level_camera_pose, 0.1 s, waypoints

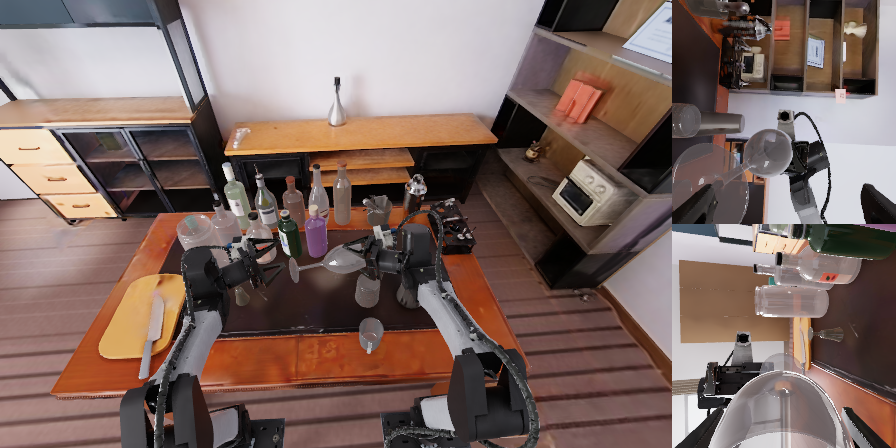R 36 593 461, -90 24 37, 26 97 1, 74. L -154 568 444, 84 2 55, -1 -100 6, 92. Camera 872, 0 72 70, 100 0 0
R509648365410524537526597501074 L462642361584502555499400506092

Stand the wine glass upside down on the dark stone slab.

R509641367407510536511599502033 L462639360585501553500400502093
